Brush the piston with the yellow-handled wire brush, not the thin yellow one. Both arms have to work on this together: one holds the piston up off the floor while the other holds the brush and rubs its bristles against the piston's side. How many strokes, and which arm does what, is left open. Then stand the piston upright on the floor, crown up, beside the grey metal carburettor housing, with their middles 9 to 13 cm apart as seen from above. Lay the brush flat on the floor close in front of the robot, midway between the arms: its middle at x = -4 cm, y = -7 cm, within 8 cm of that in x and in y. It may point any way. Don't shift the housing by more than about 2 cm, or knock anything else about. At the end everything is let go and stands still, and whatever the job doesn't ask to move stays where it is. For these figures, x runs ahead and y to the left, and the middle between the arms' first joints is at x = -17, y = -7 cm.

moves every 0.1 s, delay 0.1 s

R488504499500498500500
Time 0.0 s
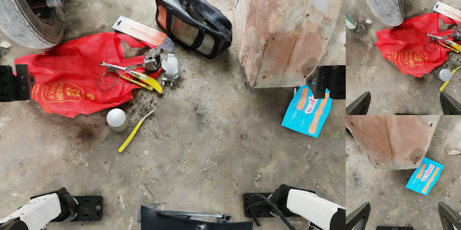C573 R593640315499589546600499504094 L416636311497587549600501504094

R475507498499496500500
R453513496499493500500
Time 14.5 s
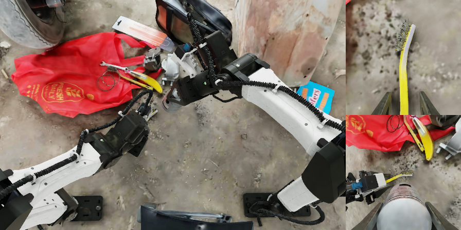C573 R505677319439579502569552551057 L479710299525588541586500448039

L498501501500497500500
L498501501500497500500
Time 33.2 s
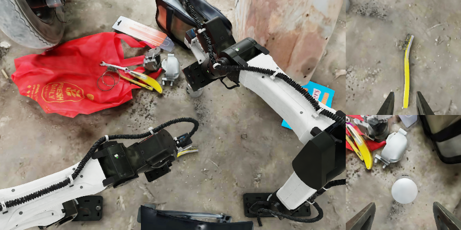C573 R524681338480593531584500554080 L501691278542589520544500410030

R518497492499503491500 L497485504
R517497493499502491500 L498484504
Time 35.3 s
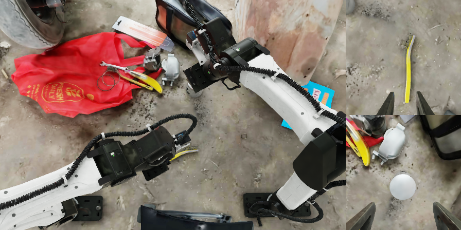C573 R525681337483594530584498553080 L499688279541589520545499411030

R512498496500502494500
R512498496500502494500
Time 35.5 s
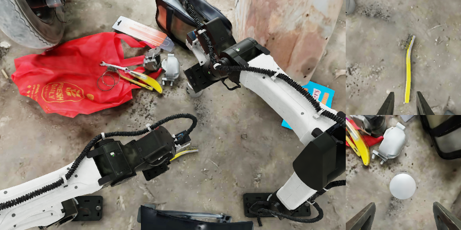C573 R525681337483594530584498553080 L500687279542589521545499411030

R512498496500502494500
R512498496500502494500
R512498496500502494500
R512498496500502494500
R510498497500502495500
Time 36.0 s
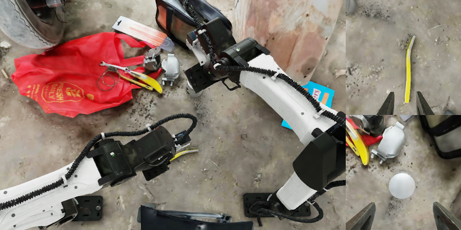C573 R526681337485594530585497553080 L500687279542589521545499411030

R507498497500501496500
R504499498
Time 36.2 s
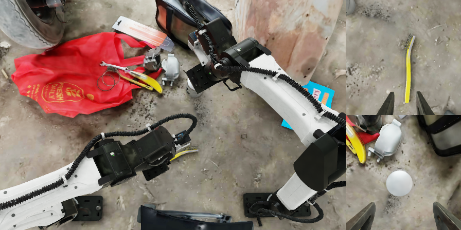C573 R527681336487595530585495553080 L500687279542589521545499411030

R502500499
hold
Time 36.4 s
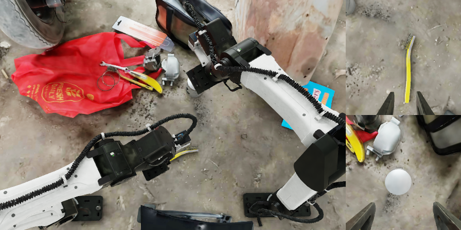C573 R528681336488595530585494552080 L500687279542589521545499411030

hold
hold
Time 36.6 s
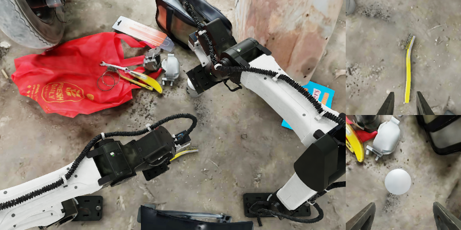C573 R528681336488595530585494552080 L500687279542589521545499411030

done
